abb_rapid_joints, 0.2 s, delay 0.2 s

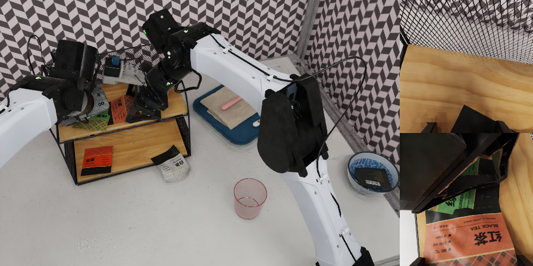R joints 24 132 129 -57 -33 -50, 465 6 180, 15 67 -72, 99 -15 7, 72. L joints -28 115 100 -35 -20 -33, 497 103 183, 69 -1 -72, 15 -98 15, 48. Camera -117 4 745, 63 -17 -76, -26 -96 0
T_ROB_R: MoveAbsJ [24.3,131.9,128.6,-56.6,-33.0,-49.7], vmax, fine, tool0;
T_ROB_R: g_MoveTo 71.8;
T_ROB_L: MoveAbsJ [-28.2,115.1,100.4,-35.1,-19.5,-32.7], vmax, fine, tool0;
T_ROB_L: g_MoveTo 48.4;

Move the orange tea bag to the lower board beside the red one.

T_ROB_R: MoveAbsJ [23.6,131.7,130.7,-57.4,-36.2,-49.7], vmax, fine, tool0;
T_ROB_R: g_MoveTo 68.3;
T_ROB_L: MoveAbsJ [-28.0,115.9,100.6,-36.4,-18.7,-33.2], vmax, fine, tool0;
T_ROB_L: g_MoveTo 48.2;
